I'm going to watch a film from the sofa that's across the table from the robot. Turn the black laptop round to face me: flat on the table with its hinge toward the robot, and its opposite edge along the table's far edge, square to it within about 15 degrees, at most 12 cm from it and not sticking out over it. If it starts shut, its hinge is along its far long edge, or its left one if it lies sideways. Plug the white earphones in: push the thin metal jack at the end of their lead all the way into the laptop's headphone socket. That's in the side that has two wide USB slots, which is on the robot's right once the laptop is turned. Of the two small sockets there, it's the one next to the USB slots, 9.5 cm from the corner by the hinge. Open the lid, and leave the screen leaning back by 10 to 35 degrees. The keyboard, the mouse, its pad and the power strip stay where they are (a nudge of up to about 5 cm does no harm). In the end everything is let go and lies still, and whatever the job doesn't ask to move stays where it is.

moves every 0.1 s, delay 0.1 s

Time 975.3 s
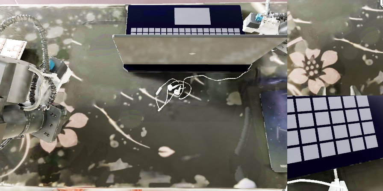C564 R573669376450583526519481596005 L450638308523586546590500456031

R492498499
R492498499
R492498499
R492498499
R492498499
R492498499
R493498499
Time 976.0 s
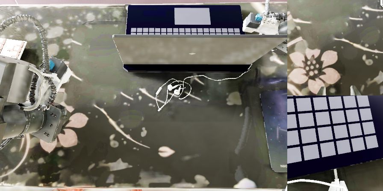C564 R573669376451583525518482597005 L450638308523586546590500456031

R493498499
R493498499
R493498499
R493498499
R493498499
R494498499
R494498499
R494498499
R494498499
R494498499
R494498499
R487497498500498505500
R481497497499497507500
R474496496499496509500
R468495495499495511500
R462494494498495512500
R456493493498494514500
R453492492498494514500
R451492491498493515500
R450492491498493515500
R449492491498493515500
R450491491498493515500
R450492491498493515500
R457493493498494513500
R463494494499495511500
R468495495499496510500
R468496495499496509500
R471496496499496508500
R474496496499497508500
R477497497500497507500
R479497497500498506500
R482498498500498505500
R485498498500498504500
R485498498500498504500
R484498499500498504500
R484498498500498504500
R484498498500498504500
R484498498500498504500
R484498499500498504500
R484498498500498504500
R484498499500498504500
R484498499500498504500
R484498499500498504500
R484498498500498504500
R484498499500498504500
R484498499500498505500
R488498499500498505500
R491498499500497506500
R494497499500497507500
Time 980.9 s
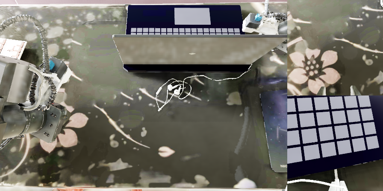C564 R573669376451584524517482597005 L450638308523586546590500456031

R496497499500496507500
R499497499500497508500
R501497499500497509500
R502497498501499508500
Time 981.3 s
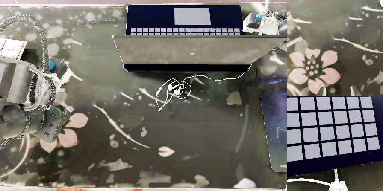C564 R573669376449583522513483598005 L450638308523586546590500456031

R501497498501500507500
R501497498501500505500
R501497498501501505500
R501496498501501505500
